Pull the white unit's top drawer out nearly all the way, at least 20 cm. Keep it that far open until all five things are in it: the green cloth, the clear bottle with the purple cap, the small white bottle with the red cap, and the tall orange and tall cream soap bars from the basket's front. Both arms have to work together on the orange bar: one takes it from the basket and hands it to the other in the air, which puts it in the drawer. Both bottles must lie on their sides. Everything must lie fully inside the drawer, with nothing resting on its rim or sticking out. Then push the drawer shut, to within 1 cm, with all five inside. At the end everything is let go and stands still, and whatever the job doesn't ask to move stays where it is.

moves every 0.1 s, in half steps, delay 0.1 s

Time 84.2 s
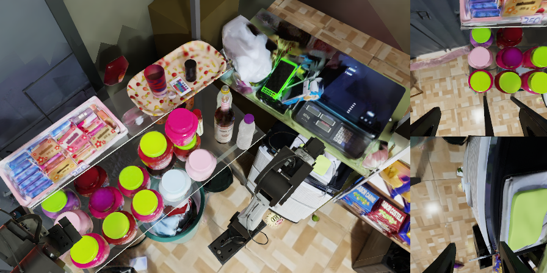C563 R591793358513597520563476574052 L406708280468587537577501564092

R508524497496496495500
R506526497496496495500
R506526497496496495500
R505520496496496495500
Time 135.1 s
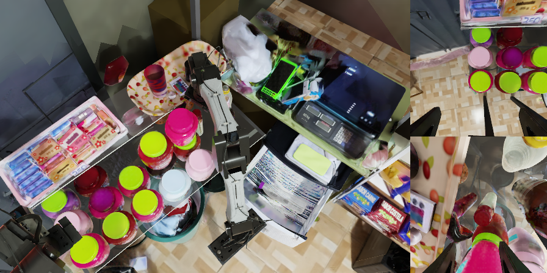C563 R497746408486596524585524453052 L406708280468587537577501564092

R502528496489532517495
R501532494487538520500
R501532494488540523500
R499530493489536521500
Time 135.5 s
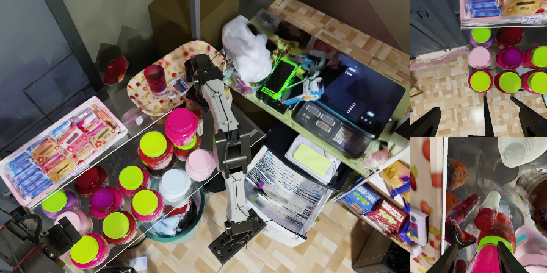C563 R498751408482596523575528440048 L406708280468587537577501564092

R497522492491532518500
R495518493493524512500
R495518493496518507500
R497512494498512504500
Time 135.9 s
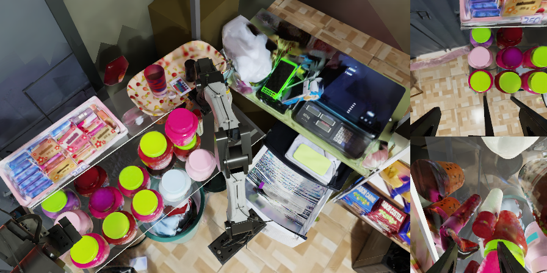C563 R498755409479595523565531431048 L406708280468587537577501564092

R499512493497508501500
R498512495498506499500
R497514494
R495516493498506499500
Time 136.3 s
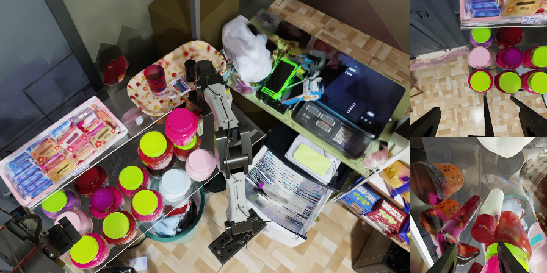C563 R497757409479595523564531429048 L406708280468587537577501564092

R495518493
R497520494499504497500
R499514493
R500508491
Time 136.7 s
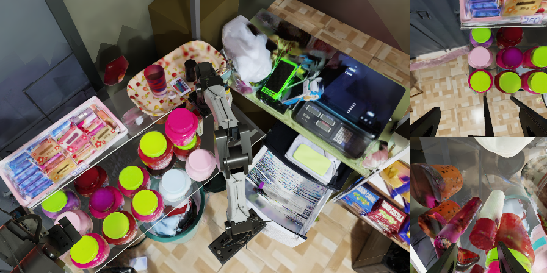C563 R497760409479595523563532429048 L406708280468587537577501564092

R499504493
R499502493
R499502493
R499502493
R497500496
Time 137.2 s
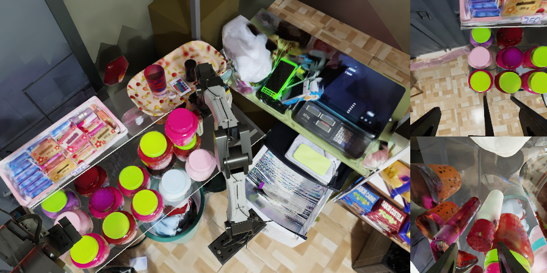C563 R498761409479595523562531428048 L406708280468587537577501564092

R496498498
R496498498
hold
hold
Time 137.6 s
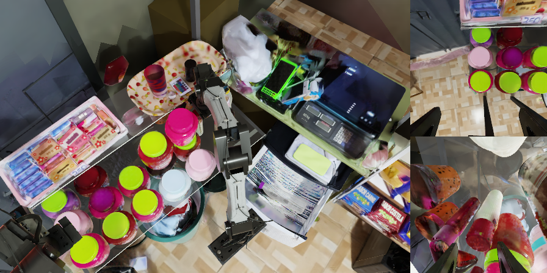C563 R498760408480595523562531428048 L406708280468587537577501564092

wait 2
R498506499499500497500
R496512498
R496518500497500496500
R496524500496500495500
R497520501
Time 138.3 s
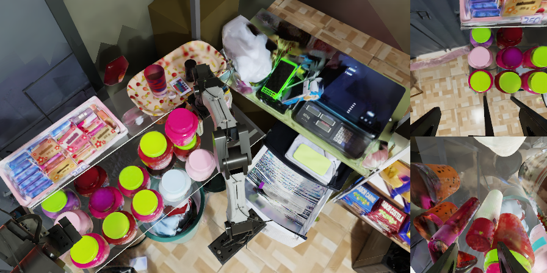C563 R497761408481595524563530428048 L406708280468587537577501564092

R497526501496500495500
R498530504494500494500
R499532502493500496500
R498538504493500496500
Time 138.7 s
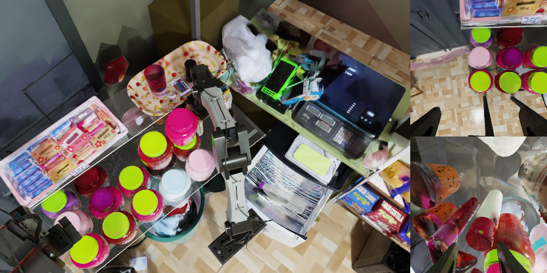C563 R496761408483596524563529428048 L406708280468587537577501564092

R498544504491500495500
R496546503491500495500
R496544503491500495500
R498540504491500495500
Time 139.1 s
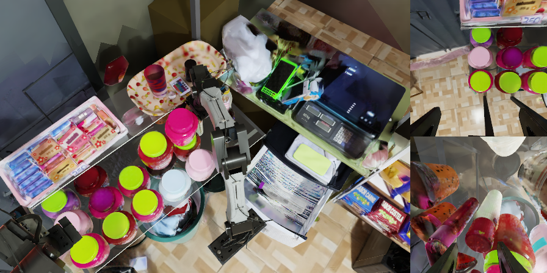C563 R496762408484596523564528428048 L406708280468587537577501564092

R500536504493502496500
R502536505493502496500
R500534504492500498500
R500528504
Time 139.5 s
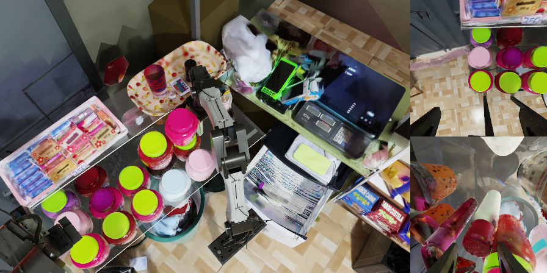C563 R496765407485597521564525427048 L406708280468587537577501564092

R499510506
R498494508
R498488508
R499494502
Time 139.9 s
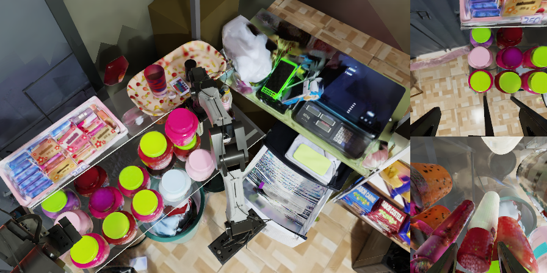C563 R496767408485597520564525427047 L406708280468587537577501564092

hold
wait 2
R501502498500500500495
R501500498500500500495
R501500498500500500494
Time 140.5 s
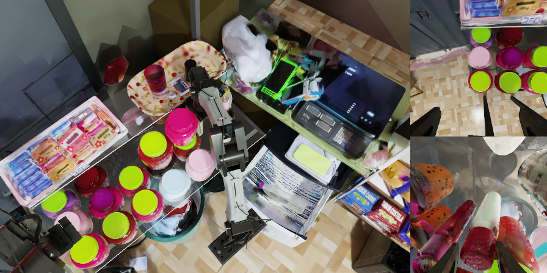C563 R496767409485597520564525427043 L406708280468587537577501564092

R501502498500500500494
R501500498500500500494
R501500498500500500494
R501500498500500500495
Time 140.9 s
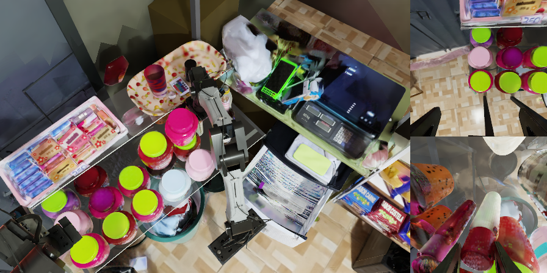C563 R496767409485597520564525427039 L406708280468587537577501564092

R501500498500500500495
R501500498500500500507
hold
hold
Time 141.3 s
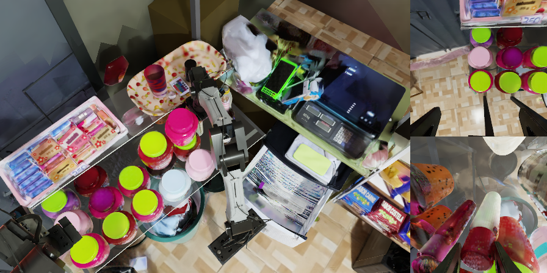C563 R496767409485597520564525427039 L406708280468587537577501564092

hold
R505500496497498496500
R511500492496494491500
R516498491494490486500
R523494490492488480500
R523486499497488480500
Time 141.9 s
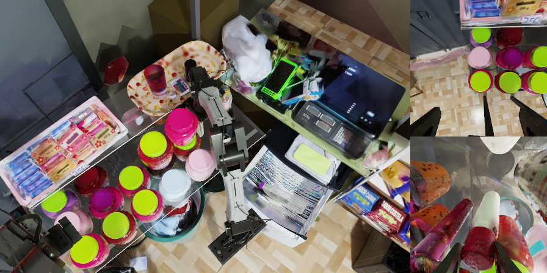C563 R497766405488598515567519428039 L406708280468587537577501564092

R519478512502490483500
R513470518507492488500
R509462521507494490500
R509458521509494491500
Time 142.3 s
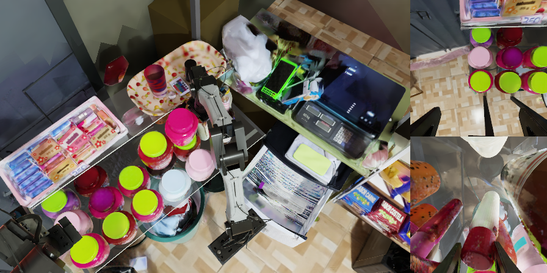C563 R500764404494599512570513430039 L406708280468587537577501564092

R509458521509494491500
R506468519508496493500
R504478518507498495500
R502484517506498497500
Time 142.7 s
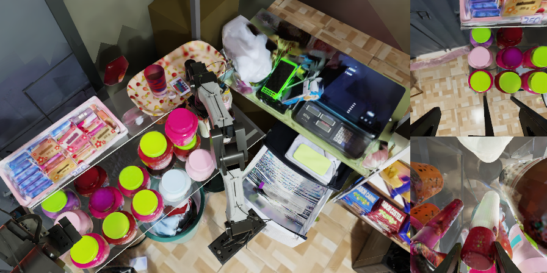C563 R500760405495599514572513431039 L406708280468587537577501564092

R501488514506498497500
R503488515506498497500
R503488515506498497500
R502488513
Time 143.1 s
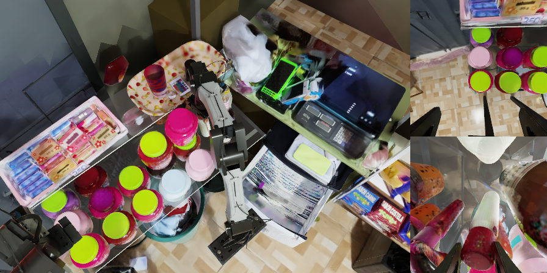C563 R501760406496599515572513432039 L406708280468587537577501564092

R503494508
hold
hold
hold
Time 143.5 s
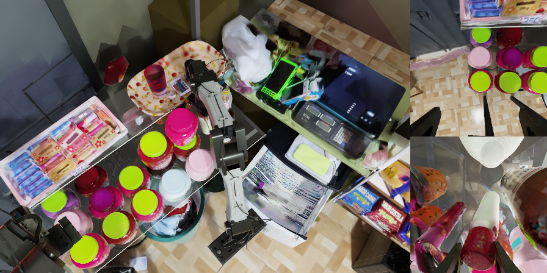C563 R501759407497599516573514433039 L406708280468587537577501564092

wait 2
R497484501504504502500
R496470503505508503500
R495452504512514504500
R495440504515520506500
R496430500517522507500
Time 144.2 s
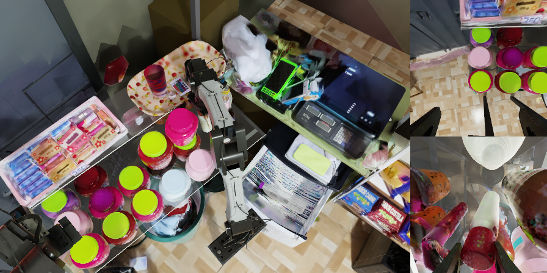C563 R501757408497598518570515430039 L406708280468587537577501564092

R494412499520524508500
R497398489520524513500
R501388485521526516500
R509394471517526520500
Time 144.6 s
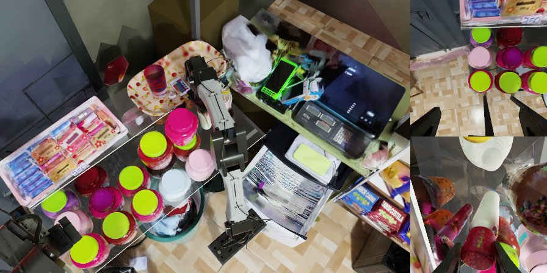C563 R501749407497597523562520424039 L406708280468587537577501564092

R513404462512524524500
R516426452507520526500
R523448444499518527500
R529468436494512524500
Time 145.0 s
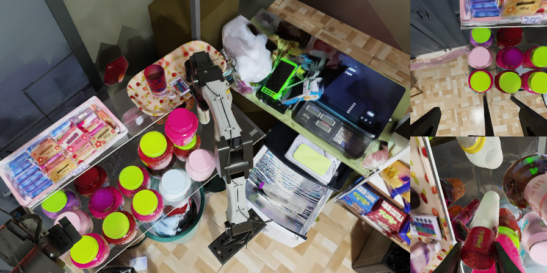C563 R503738403490595529553530421039 L406708280468587537577501564092

R529476432491506525500
R532478426493494521500
R531476424496486520500
R529480427499478515500
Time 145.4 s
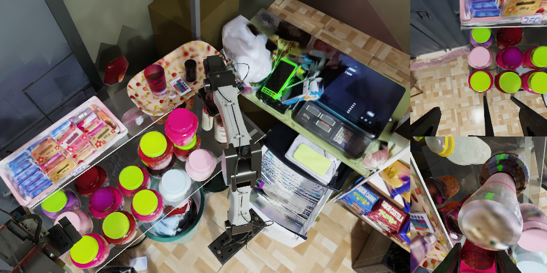C563 R509736395483595526550531419039 L406708280468587537577501564092

R524484433501472512500
R523498435500468509500
R526508434499464506500
R529528441499464502500
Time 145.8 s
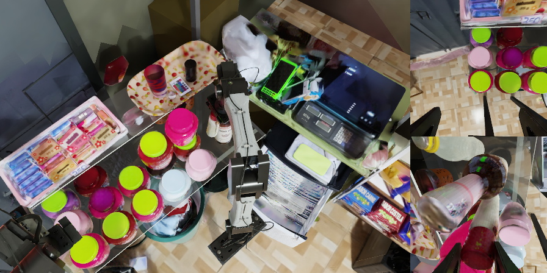C563 R515736387479595523559531425039 L406708280468587537577501564092

R529540445500464500500
R524556458501468498500
R520564466499474497500
R517570473499478497500
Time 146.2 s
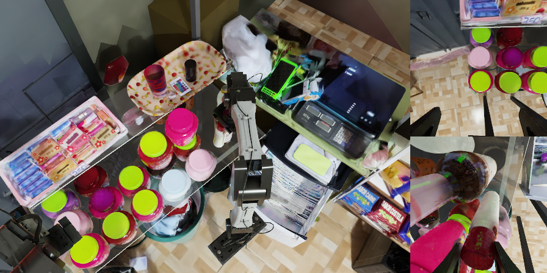C563 R520745382479596518571528435039 L406708280468587537577501564092

R518570475498484495500
R514546478499490497500
R514542478499492497500
R514544482499494497500
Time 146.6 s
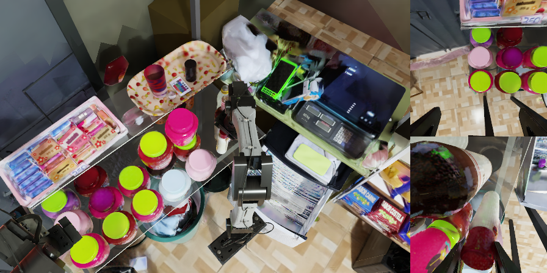C563 R522754381480597516576525440039 L406708280468587537577501564092

R513546480497494496500
R511536479
R508534481
R507536483
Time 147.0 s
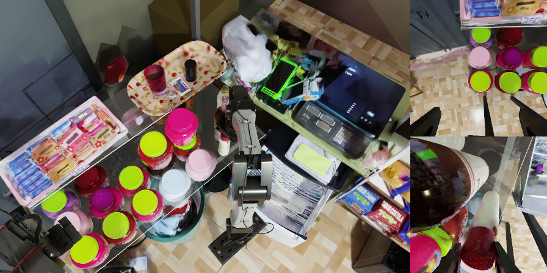C563 R523759381482597517578524442039 L406708280468587537577501564092

R505536482
R504534480495500502500
R504534480495500502500
R504536480494502503500
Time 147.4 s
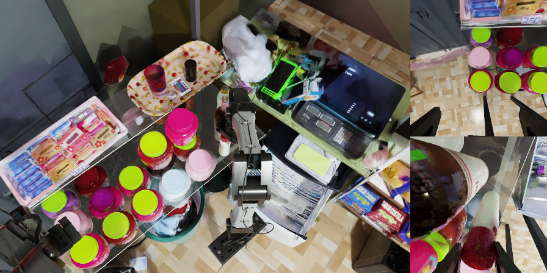C563 R523761381483597518579524443039 L406708280468587537577501564092

R504536480492502503500
R503534481492502503500
R501528480494502503500
R501524480494502503500
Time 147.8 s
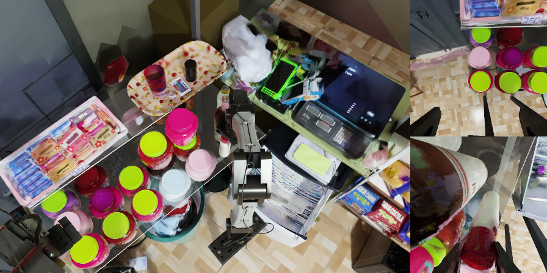C563 R524764381483597517579524443039 L406708280468587537577501564092

R501520480494502503500
R503518481494502503500
R502518483494502503500
R502518483495502502500
R499516484
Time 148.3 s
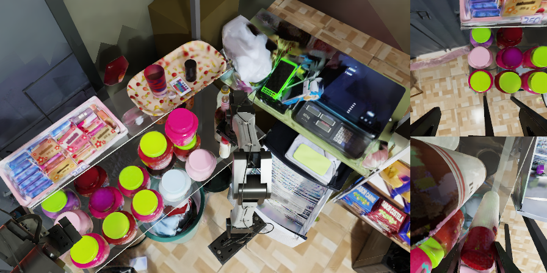C563 R524765380483597515578523442039 L406708280468587537577501564092

R498508490
R498502495
R500502496
R500502496
R500502496
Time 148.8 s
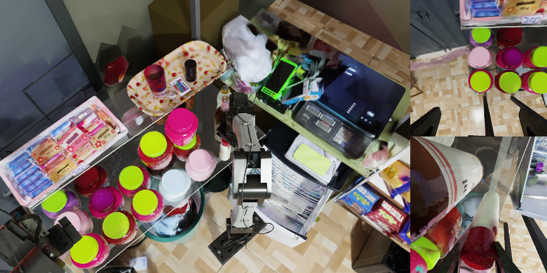C563 R524766379483597515578523442039 L406708280468587537577501564092

R500502496
hold
hold
hold
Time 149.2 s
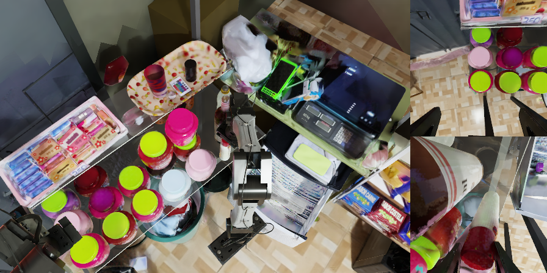C563 R524766379483597515578523442039 L406708280468587537577501564092

R499502497499500502518
R499502497499500502518
R500498500500500500510
R499492506
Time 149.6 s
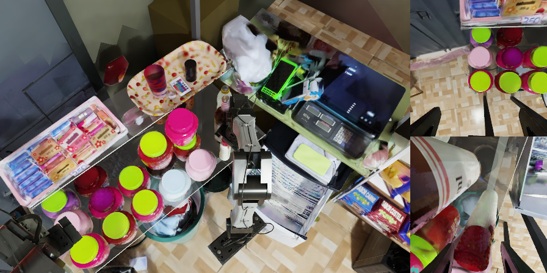C563 R524767378483598514578522441056 L406708280468587537577501564092

R498492508
R498492508
R498492508507496499500
R498492508512492499500
R498494508522482496500
R498496499530474495500
R499496493533468493507
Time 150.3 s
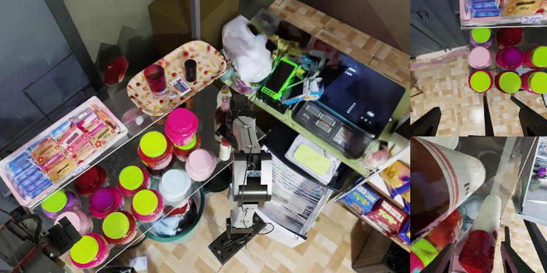C563 R524767380483596523581527448056 L406708280468587537577501564092

R499494493534466491507
R499496493534464491506
R499498493534464491500
R499502493535462489500
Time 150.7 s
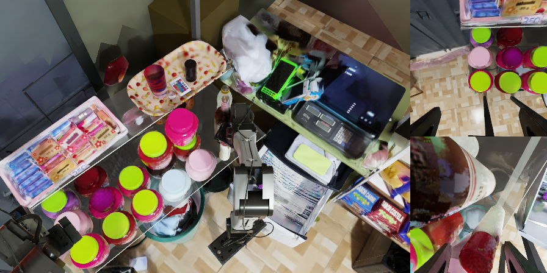C563 R524767381482590540588533467065 L406708280468587537577501564092

R497502492533462488500
R496504491533462488505
R495504493534462486505
R494508490534462486500
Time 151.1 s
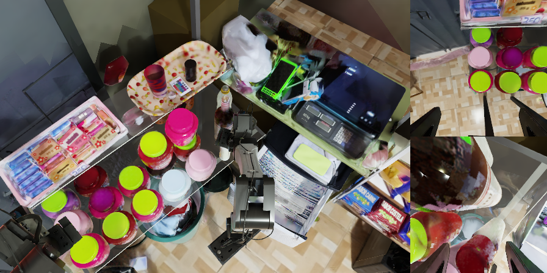C563 R524767381478581555594533489069 L406708280468587537577501564092

R494510490534460486500
R492512489533462486500
R491512491533460484500
R489514490533460484500
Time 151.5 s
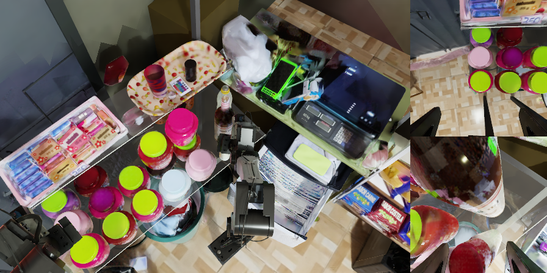C563 R525768382474570566596526510069 L406708280468587537577501564092

R489516490534462482500
R487520486532462483500
R487528486530462482500
R488534485527462483500
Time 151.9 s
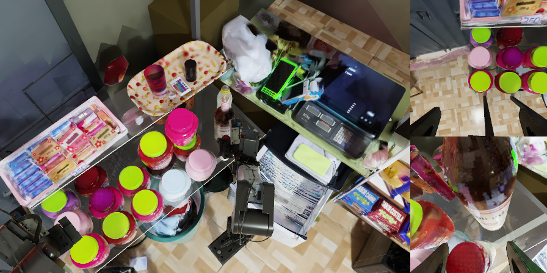C563 R525768383468556576595513530069 L406708280468587537577501564092

R486536484527462483500
R485530481515470488500
R485524481504480493500
R487512486502486496500
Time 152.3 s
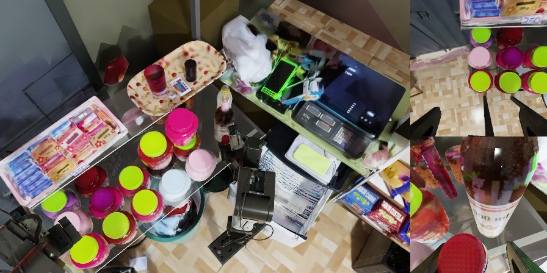C563 R524772382461550578590502543069 L406708280468587537577501564092

R491508491501492498500
R494510490
R496512491
R497510494
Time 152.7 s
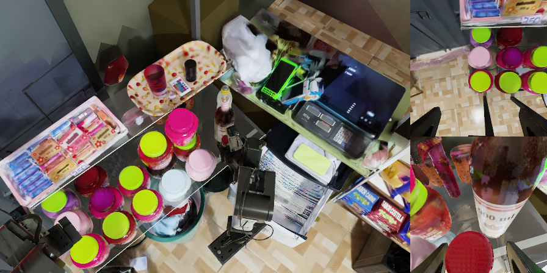C563 R523772381460549577589502546069 L406708280468587537577501564092

R497506496
hold
hold
hold
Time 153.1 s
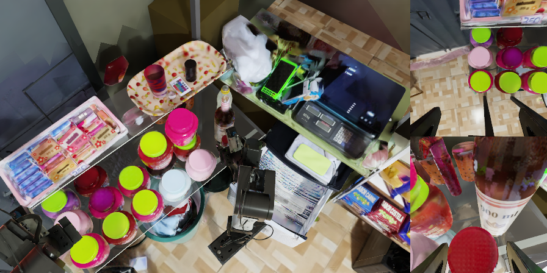C563 R523773381459550577589502546069 L406708280468587537577501564092

hold
R500500500500500500460
R500500500500500500460
R500500500500500500460
R500500500500500500460
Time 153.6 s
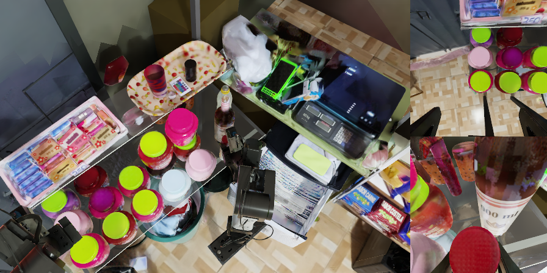C563 R523773381459550576589502546040 L406708280468587537577501564092

R500500500500500500460
R500500500500500500460
R500490500
R500478500
R500460500
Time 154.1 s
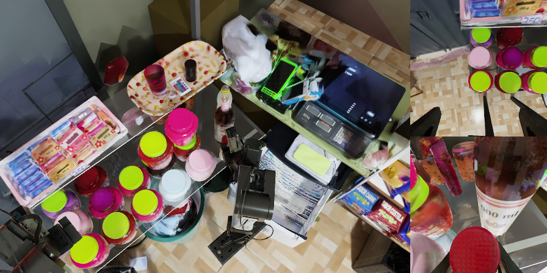C563 R523773380459550576588502547040 L406708280468587537577501564092

R502444505
R503444515508500497490
R506446528514500499490
R506450531515500497490
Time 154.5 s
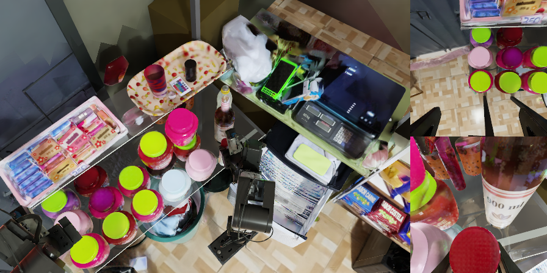C563 R522772377458554573588505547040 L406708280468587537577501564092

R505452530515502497490
R505452530515500497490
R505454530515500497490
R503462524513500498490
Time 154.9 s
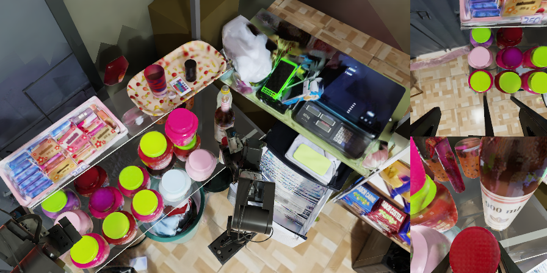C563 R523769379459552575588503547040 L406708280468587537577501564092

R502478513505500498490
R500492504
R501496503
hold
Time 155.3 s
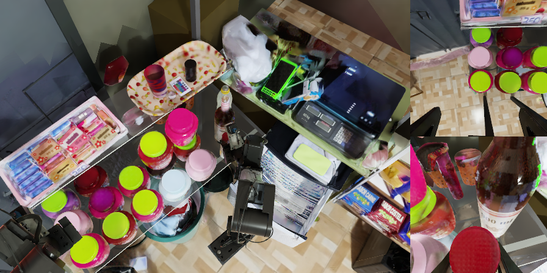C563 R523766380459550576588502547040 L406708280468587537577501564092

hold
R511498492495500497490
R521498482489498494490
R537494472488496489490
R544486469487492486490
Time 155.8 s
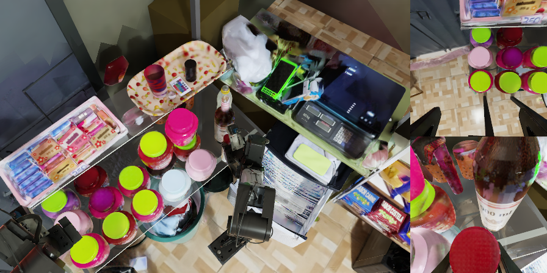C563 R526768377461558572589504545040 L406708280468587537577501564092

R545484465486488484490
R545482465487486482490
R551486464485484481490
R557490460483480480490
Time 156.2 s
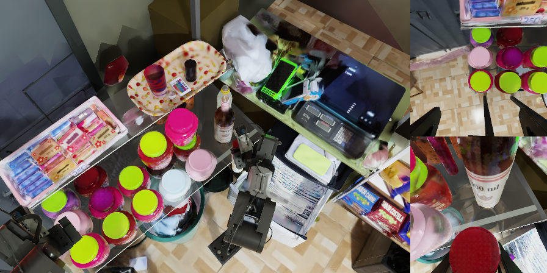C563 R535766369465572560589505546040 L406708280468587537577501564092

R563498458483478477490
R566508460482474475490
R553518469484478478490
R556526466481476476490
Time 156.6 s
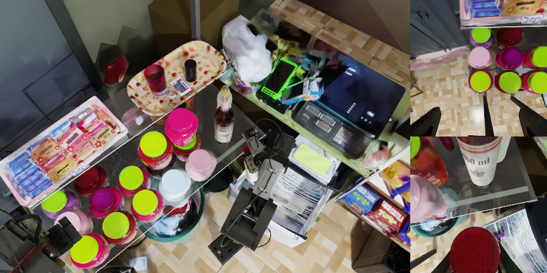C563 R545765362469582549585502552040 L406708280468587537577501564092

R562532460475476478490
R555532464478480482490
R558536463477478479490
R561540457474476480490
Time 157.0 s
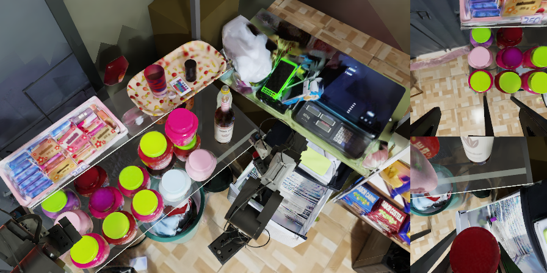C563 R555768357474589537580499559040 L406708280468587537577501564092

R555540461475480482490
R556548457472478481490
R556554453468478479490
R547552457473482483490
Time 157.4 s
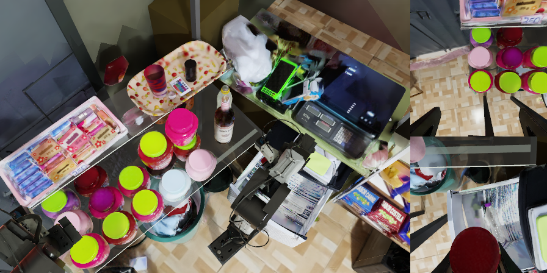C563 R564773353482595524574497567040 L406708280468587537577501564092

R545560454470484480490
R547568454468484479490
R539564460470486480490
R534576452467488480490
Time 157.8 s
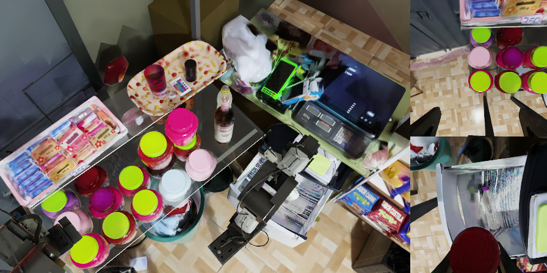C563 R572780349492599512568496573040 L406708280468587537577501564092

R531586451466490478490
R517588446464492483490
R502598436458494485490
R500602439460494481490
